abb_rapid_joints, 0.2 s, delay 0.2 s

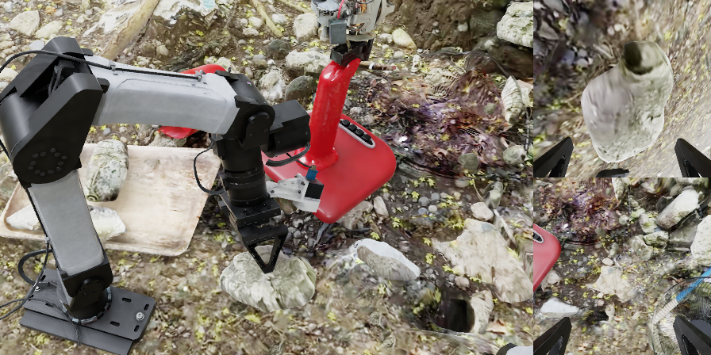R joints -12 76 97 -83 -7 -12, 278 -343 293, 48 2 -88, 1 -100 -1, 95. L joints -45 95 63 -66 27 9, 128 65 75, -39 -24 -89, -70 -55 46, 94. Camera -262 -64 779, 59 17 -79, 28 -96 0
T_ROB_R: MoveAbsJ [-12.2,76.3,97.2,-83.0,-6.6,-11.7], vmax, fine, tool0;
T_ROB_R: g_MoveTo 94.6;
T_ROB_L: MoveAbsJ [-44.9,94.5,63.5,-65.5,27.0,8.9], vmax, fine, tool0;
T_ROB_L: g_MoveTo 94.2;

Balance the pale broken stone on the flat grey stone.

T_ROB_L: MoveAbsJ [-43.0,88.5,59.8,-67.5,25.6,8.1], vmax, fine, tool0;
T_ROB_L: g_MoveTo 94.6;
